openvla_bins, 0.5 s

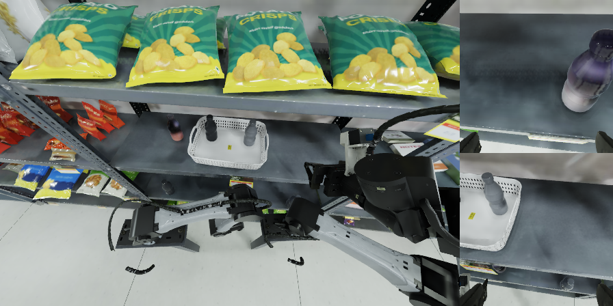R 253 33 390, -6 -35 93, 100 -3 5, 93. L -47 270 820, -5 -39 92, 100 2 6, 92. Camera 561, 2 -59 -81

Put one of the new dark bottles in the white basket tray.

128 128 128 128 128 128 255 158 106 164 128 143 150 254
